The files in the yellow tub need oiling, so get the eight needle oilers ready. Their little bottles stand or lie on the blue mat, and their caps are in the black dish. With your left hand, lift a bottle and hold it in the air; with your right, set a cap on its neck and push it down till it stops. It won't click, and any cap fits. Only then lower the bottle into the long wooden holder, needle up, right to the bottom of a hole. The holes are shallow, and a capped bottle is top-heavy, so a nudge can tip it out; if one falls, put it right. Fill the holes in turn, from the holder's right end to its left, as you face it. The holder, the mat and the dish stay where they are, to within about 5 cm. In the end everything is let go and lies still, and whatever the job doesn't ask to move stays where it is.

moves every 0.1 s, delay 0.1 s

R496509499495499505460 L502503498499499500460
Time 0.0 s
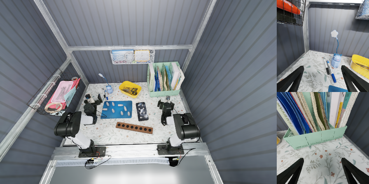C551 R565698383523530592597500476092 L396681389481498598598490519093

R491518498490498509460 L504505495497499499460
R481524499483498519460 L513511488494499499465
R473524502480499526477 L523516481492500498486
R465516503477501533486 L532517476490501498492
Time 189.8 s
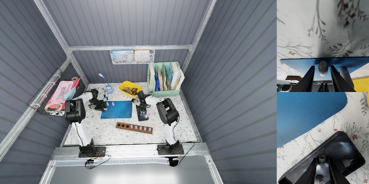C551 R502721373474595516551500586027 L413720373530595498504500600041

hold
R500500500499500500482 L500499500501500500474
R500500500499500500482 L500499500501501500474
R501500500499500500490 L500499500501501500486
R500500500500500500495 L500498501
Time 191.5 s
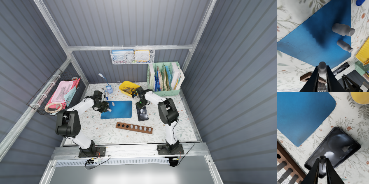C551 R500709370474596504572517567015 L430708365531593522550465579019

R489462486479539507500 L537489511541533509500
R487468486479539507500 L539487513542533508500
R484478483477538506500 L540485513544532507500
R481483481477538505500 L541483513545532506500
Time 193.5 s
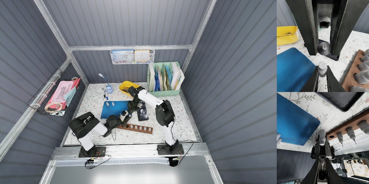C551 R479692347458585469558499419015 L481708348577529556560497420019

R501499497 L510479504507502495500
R501498497 L509480504507501495500
R501498497 L509480504507501495500
R501497497 L509480504506501495500
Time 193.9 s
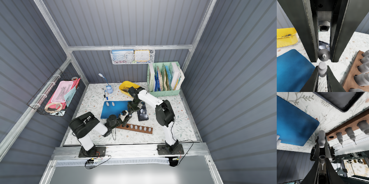C551 R479693347458585469558498418015 L482707348578528556559498419019

R501497498 L507482504506501495500
R501497498 L504486503504500496500
R501497499 L502491501503500497500
R501497499 L501495500
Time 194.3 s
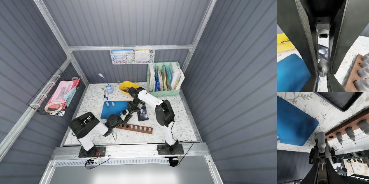C551 R479693346458585468558498418015 L483703349579522557558500419019

R501496500 L501497501
R500496500
R500496500
R500496500
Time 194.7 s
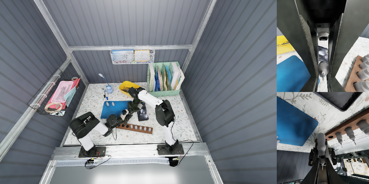C551 R479693346458585467558497418015 L484702349580520557558500419019

R500496500
R500496500
R500497500
hold
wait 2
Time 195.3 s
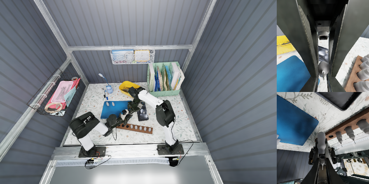C551 R479692346457585468558498418015 L484702349580520557558500419019

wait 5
R500500499 L500501499500501501500
R500500497 L501500498
R500500498 L501500498
R500501498 L501498498
R500502498 L501497499
R500503498 L501497499
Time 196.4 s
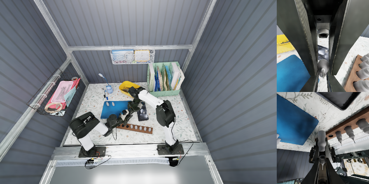C551 R479692346457585468558499418015 L484703349579522557558500419019

R500503498 L501497499
R500502498 L501497499
R499501499 L500497500
L500497500
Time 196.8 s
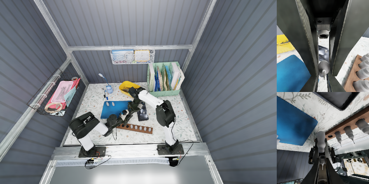C551 R479692345458585468558498418015 L484703349580522556558500418019

hold
hold
hold
hold
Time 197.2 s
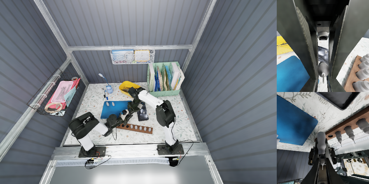C551 R479692345457585468558498418015 L484702349580521557558501418019

hold
R503502502501500498500
R505504504502500496500
R508507506504500494500
R510508508505500492500
R511508508506500492500
R511508508506500492500
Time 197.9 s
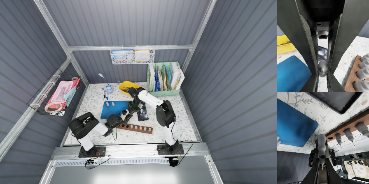C551 R480693346460587470558499418015 L484702349580521557558501418019

R510507508505500493500
R511507509505501493500
R510507508501501498500
R510507507498501502500
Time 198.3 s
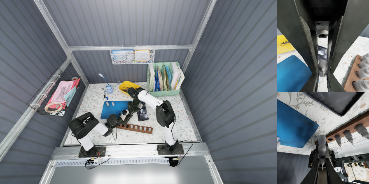C551 R480694346462588472558499419015 L484702349580522556558500418019

R509507507492501509500
R509507507488500515500
R508507506485500520500
R505509504483499523500
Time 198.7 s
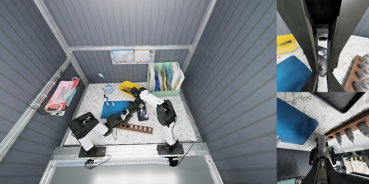C551 R481693347452580466558500418015 L485702349580521556557501418019

R503513503482499523500 L499502499
R500515502482498522500 L498504499
R500516502484498519500 L498503499
R499514500486498516500 L498503499
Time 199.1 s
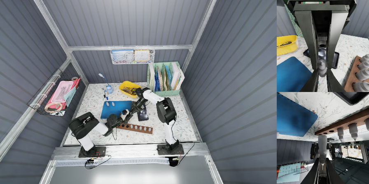C551 R481693347435561454558500418015 L485701349580520556557501418019

R499512499490499512500 L499502499
R499511499492499509500
R500509499494500506500
R500509499494500504500
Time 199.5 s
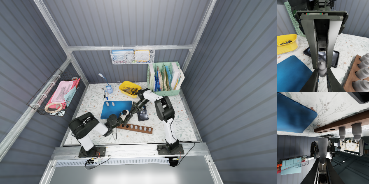C551 R481695347430550450559501419015 L484702349580521556557501418019

R500509499494500503500
R500509499494500502500
R500509499494500502500
R500508499495500501500
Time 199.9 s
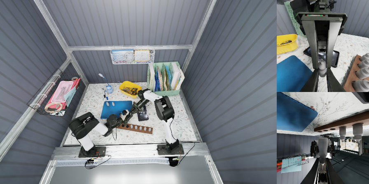C551 R481695347428547449559501419015 L484702348580522556557501418019

R500506500 L501498500
R501504500 L502497501
R501504501 L502497501
R501503501 L501496501
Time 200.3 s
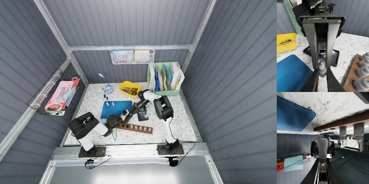C551 R481696347427543447558499419015 L484703348580523556557500418019

R501503501 L501496501
R501503501 L501496501
R501503501 L502496501
R501503501 L502496501
R501503501 L501497501
R501503501 L501496502
R501502501 L501497502
R501502501 L502497501
R501502501 L502497501
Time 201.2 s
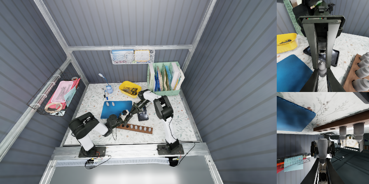C551 R481696347427544447558499419015 L484703348580523556557500418019

R501502501 L501496501
L501496501
L501496501
L501496501
L501496501
L501496501
R500502500500500499514 L501497500
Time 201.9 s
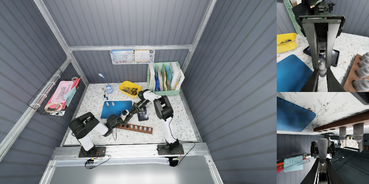C551 R481696347427544447558499419015 L484703348580523556557500418019

R500501500500500499513 L501496501
R499500500500500500509
R497498499
R497498498
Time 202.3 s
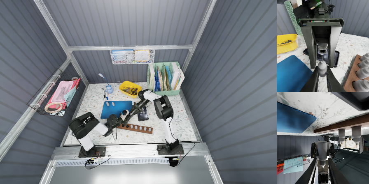C551 R482697348429546448559499419027 L484702349580522556557500418019

R497498499
R503496499501498501500
R508494499502496502500
R515494502512490505500 L498502501499499500500
R520494506521484508500 L496505502498497501500
R521498507530479511500 L489511503493490503500
R520500509535475514500 L482517502488484506500
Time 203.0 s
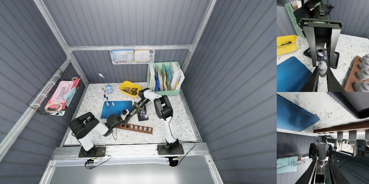C551 R484697349432551447566512426027 L485701349580519556557501418019

R518500506536472515500 L470523498483477508500
R517499506536470516500 L461531494479471510500
R516498505535469516500 L457541488477470512500
R516497506534469516500 L455550483476470514500
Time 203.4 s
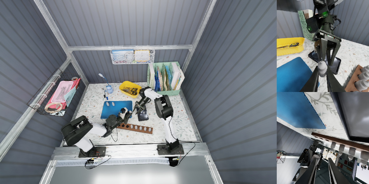C551 R489700351440562449580542456027 L483693350572517568569494428019

R515497506533468516500 L457552481479471515500
R515495507533467516500 L458550480482471515500
R514494508533465516500 L461547480486473515500
R514493508533464515500 L461544481489473514500
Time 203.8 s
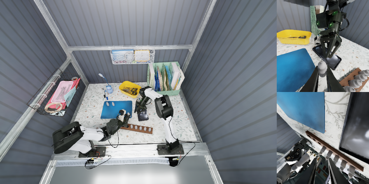C551 R493704353448571452581558498027 L479694344558524578582486444019

R514492509533463515500 L463540482493474513500
R514492509532462515500 L465536482496474512500
R513491510532461515500 L468535482499475511500
R512489511531460515500 L471536483501475511500
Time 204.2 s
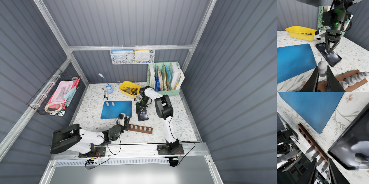C551 R498707355458579455568560542027 L478695337545525586589482458019

R512487511530460515500 L476537484502478511500
R511486511530459514500 L481533485504481509500
R511484511529458514500 L483533489503487510500
R511483511529457513500 L483536492502492512500
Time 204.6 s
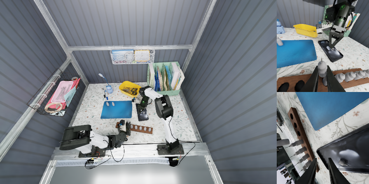C551 R502710357466586461539551577027 L479701330534523591594483469019

R512483510527456512500 L480533497501494514500
R513484509526455510500 L479535497499497518500
R513486507524455509500 L478532497498498519500
R513486506523454508500 L479532496497499519500
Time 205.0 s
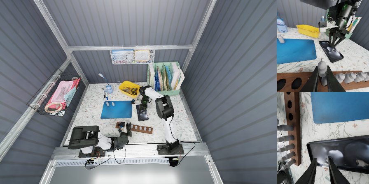C551 R506711361475592469500532595027 L480702330531519593594480473019

R511486506522453507500 L479532496497499520500
R510486507521453506500 L479532496497499520500
R509486506519454505500 L479532496498499520500
R510486506518456504500 L479530497498498519500
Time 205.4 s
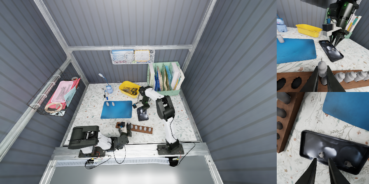C551 R510713364484596477458514590027 L480703330531520593594481473019

R508487504514463504500 L479528497498498517500
R506487502512469504500 L482521499499498514500
R502488498507481504500 L486514500499498511500
R500489494504489504500 L491508500500498508500
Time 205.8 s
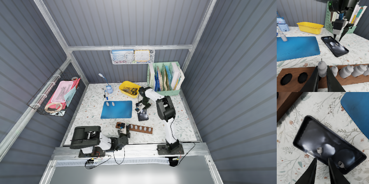C551 R513715366491598484430505571027 L476709329529525593596490473019

R498486494502495504500 L494504500500499505500
R498484495502497504500 L497501500
R498482496502498505500
R498482496501499505500
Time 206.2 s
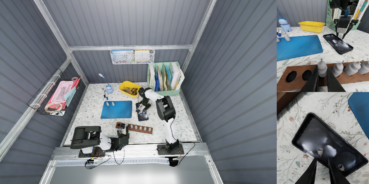C551 R513716366492599485426505567027 L474711329526527593596496474019

R498482495501499504500 L500498500
R498482495501499504500 L501498500
R499483494501499504500 L501498500
R499488494499500503500 L501497500
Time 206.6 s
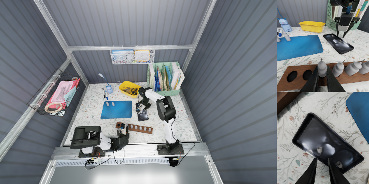C551 R513714366491599487425502567027 L474711329526527593597497474019

R499496494498500502500 L501498500
R500502496 L501498500
R500503498 L501498500
R501503499 L501498500
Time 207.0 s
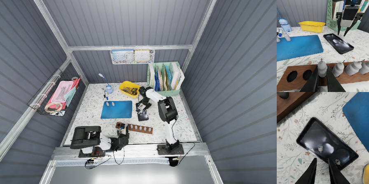C551 R512711365488598487425500566027 L474711329526527593597497474019

R500502500 L501498500
R500502500 L501498500
R500502500
R501502500
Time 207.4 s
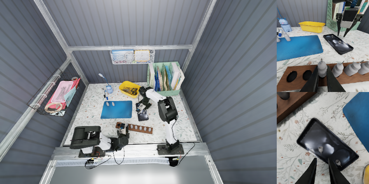C551 R512711365488598486425500566027 L474710329526527593596496474019

R501502501
R500502500
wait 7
L500502501
L500504501500499501500
L499507501500499502500
L498510501499499504500
L498513501499499506500
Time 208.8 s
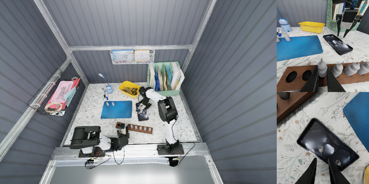C551 R512711364488598486425500566027 L474710329526526593596495474019

L498514501499499506500
L499514501499499506500
L500513501499499505500
L501510501500499504500
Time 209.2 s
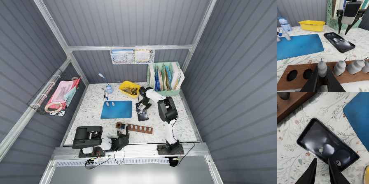C551 R512711364488598486425500566027 L474713329525528593597499474019

L500510501500500504500
L500507501500500504500
L500506501500499503500
L500505501
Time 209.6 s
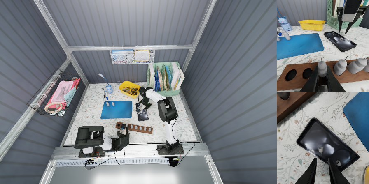C551 R512711365488598486425500566027 L474714329525528593597500474019

L500505501
L500504501
L499503501
hold
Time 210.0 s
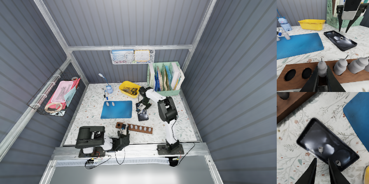C551 R512711365488598486425500566027 L474715329524529593597501474019

hold
hold
hold
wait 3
L499501500500501501515
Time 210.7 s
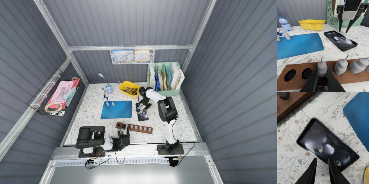C551 R512711365488598486425500566027 L474715329524529593597502475019

L500501500499501501515
L500501500500501500510
hold
L502499499
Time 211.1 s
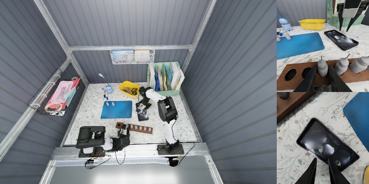C551 R512711365488598486425500566027 L474716329523529593597503475033

L501498499
L500496494500503498500
L498494489499505498500
L493489476499511499508
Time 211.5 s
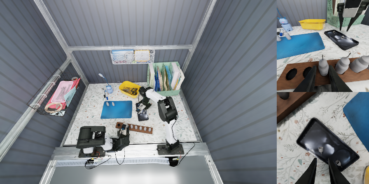C551 R512711365488598486425500566027 L473716328524529593596504474033

L490484465498517499508
L489480473496517503505
L491479486494515507500
L495470510493508507500
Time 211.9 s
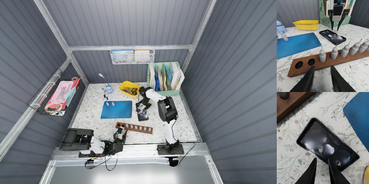C551 R512711365488598486425500566027 L470710319539530587591501459041

L494468524493504508500
L494467541494500505500
L497466550496499501500
L492478559498498499500
